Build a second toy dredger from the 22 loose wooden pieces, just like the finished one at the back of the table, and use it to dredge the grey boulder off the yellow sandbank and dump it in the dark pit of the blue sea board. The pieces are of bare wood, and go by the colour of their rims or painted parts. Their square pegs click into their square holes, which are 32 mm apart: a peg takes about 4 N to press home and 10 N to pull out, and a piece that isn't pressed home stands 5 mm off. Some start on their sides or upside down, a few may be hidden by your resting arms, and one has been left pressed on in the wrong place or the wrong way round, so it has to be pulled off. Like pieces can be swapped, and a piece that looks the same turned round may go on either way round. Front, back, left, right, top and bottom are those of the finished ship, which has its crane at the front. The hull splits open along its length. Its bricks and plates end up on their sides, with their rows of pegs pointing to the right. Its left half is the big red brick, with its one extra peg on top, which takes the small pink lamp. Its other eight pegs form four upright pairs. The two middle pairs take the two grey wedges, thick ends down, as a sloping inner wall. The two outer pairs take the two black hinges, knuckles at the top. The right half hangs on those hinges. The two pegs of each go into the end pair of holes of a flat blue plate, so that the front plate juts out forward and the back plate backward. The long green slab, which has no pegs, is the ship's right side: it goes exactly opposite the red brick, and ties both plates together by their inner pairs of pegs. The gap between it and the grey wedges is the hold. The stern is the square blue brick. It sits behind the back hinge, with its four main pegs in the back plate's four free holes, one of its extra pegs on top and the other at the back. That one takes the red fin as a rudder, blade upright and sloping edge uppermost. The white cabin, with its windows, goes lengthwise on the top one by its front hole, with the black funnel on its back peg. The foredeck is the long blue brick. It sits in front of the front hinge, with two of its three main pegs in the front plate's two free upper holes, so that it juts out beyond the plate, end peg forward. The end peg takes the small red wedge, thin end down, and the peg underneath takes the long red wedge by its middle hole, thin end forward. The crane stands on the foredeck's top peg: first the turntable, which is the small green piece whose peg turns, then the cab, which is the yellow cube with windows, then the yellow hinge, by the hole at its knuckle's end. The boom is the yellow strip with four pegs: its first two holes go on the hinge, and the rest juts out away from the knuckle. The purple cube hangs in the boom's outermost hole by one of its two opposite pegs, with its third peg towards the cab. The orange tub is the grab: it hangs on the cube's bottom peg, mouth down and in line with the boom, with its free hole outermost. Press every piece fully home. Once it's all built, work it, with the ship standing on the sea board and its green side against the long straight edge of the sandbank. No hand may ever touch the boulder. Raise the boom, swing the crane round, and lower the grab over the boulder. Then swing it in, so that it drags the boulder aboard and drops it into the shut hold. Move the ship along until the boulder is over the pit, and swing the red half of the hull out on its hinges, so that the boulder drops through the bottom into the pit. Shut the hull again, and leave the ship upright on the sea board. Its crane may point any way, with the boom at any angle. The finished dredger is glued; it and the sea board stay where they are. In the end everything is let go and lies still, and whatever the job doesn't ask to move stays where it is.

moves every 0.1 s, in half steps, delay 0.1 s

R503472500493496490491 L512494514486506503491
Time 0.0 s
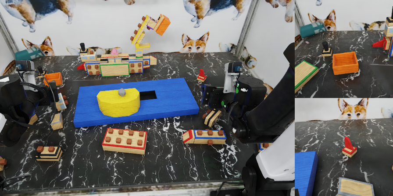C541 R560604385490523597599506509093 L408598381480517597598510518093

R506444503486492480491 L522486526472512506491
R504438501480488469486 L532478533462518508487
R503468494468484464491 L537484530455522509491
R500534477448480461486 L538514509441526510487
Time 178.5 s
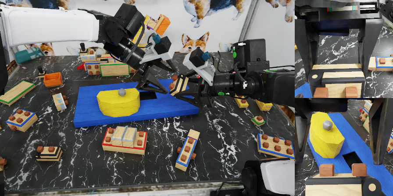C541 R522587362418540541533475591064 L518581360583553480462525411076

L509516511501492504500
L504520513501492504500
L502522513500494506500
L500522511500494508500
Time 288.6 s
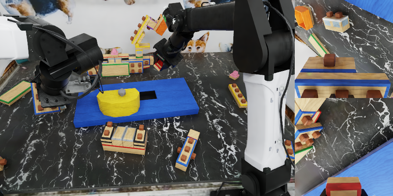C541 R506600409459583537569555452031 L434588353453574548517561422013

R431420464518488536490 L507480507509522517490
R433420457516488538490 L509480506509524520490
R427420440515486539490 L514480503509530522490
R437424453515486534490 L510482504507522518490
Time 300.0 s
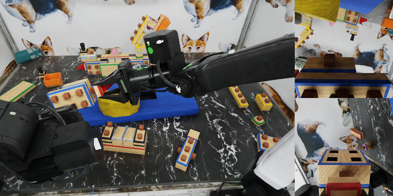C541 R467577347404528505526593475031 L454583336492528596404523486013

R497506509
R497506509
R497506509
R497506509
R497506509
R497506509
R497502509
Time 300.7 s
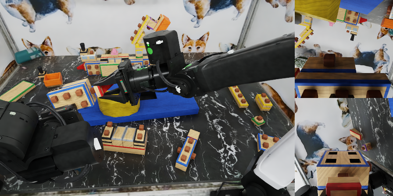C541 R467578347404529505527593474031 L454583336492528596404523486013

R497498506
R499496504
R499494504
R499494504
R499494504
R499494504
R499494504
R499496504
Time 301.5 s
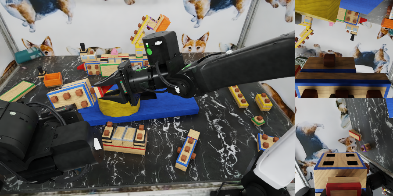C541 R467578348404529505527593473031 L454583336492528596404523486013

R500498503
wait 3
R497502503
R494502503
R493502502
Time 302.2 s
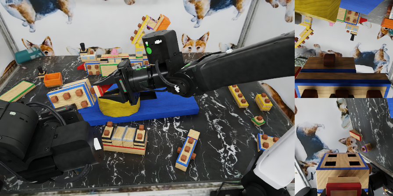C541 R467578348405529506527592473031 L454583336492528596404523486013

R493500499
R494498497
R494498497
R491498497
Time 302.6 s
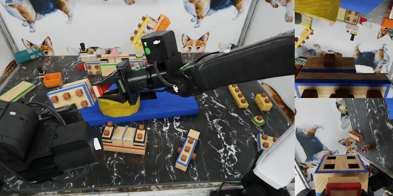C541 R466579348405530506527592472031 L454583336492528596404522486013

R490498496
R487500496
R486498495
R487498496
R490496496 L504498501
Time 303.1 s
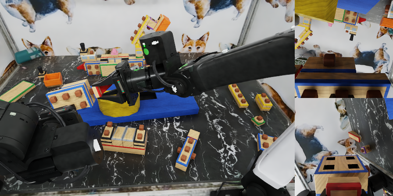C541 R466579348405530506528592472031 L453583336492529595403520486013

R490494496 L507498501
R490494496 L506498500
R490494496 L506498500
R490494496 L507498501
R490494496 L506498500
R491494494 L507498501
R493494496 L508498500
